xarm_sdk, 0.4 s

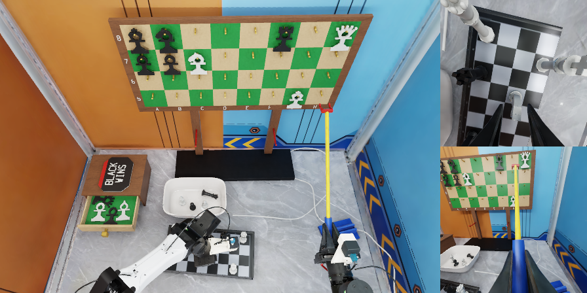R 292 -304 324, 99 7 9, 7 -100 -2, 18. L 282 24 77, 4 -29 -96, -99 -14 0, 38. Camera 4 -18 1129, 57 1 -82, 1 -100 -1
right.set_servo_cartesian([292.5, -304.1, 324.1, -10.8, -84.5, -165.1])
right.set_gripper_position(163)
left.set_servo_cartesian([281.6, 24.2, 77.4, -180.0, -17.1, -81.9])
left.set_gripper_position(347)

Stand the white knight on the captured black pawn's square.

right.set_servo_cartesian([292.5, -304.0, 324.0, -11.1, -84.7, -164.8])
right.set_gripper_position(0)
left.set_servo_cartesian([281.7, 22.1, 77.8, -180.2, -17.1, -81.6])
